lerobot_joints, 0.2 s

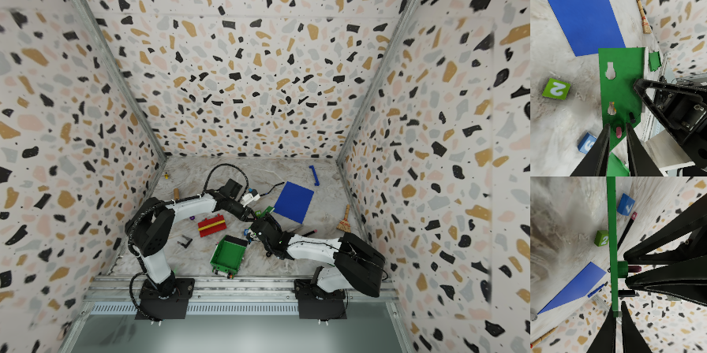R joints 58 79 32 6 47 -93, 275 -93 114, 89 5 -45, 33 60 73, 7. L joints -37 105 67 -22 43 -7, 262 -36 98, -12 -77 -63, -62 -44 65, 22. Camera -133 -52 872, 64 -3 -76, 0 -100 4
{"right_j1.pos": 58.5, "right_j2.pos": 78.7, "right_j3.pos": 32.2, "right_j4.pos": 5.5, "right_j5.pos": 46.9, "right_j6.pos": -92.9, "right_grip.pos": 7, "left_j1.pos": -37.5, "left_j2.pos": 104.7, "left_j3.pos": 66.6, "left_j4.pos": -22.4, "left_j5.pos": 43.3, "left_j6.pos": -6.8, "left_grip.pos": 24}

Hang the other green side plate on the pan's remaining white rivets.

{"right_j1.pos": 58.5, "right_j2.pos": 78.7, "right_j3.pos": 32.2, "right_j4.pos": 5.5, "right_j5.pos": 46.9, "right_j6.pos": -92.9, "right_grip.pos": 1, "left_j1.pos": -36.7, "left_j2.pos": 104.0, "left_j3.pos": 66.8, "left_j4.pos": -23.9, "left_j5.pos": 43.6, "left_j6.pos": -6.0, "left_grip.pos": 30}
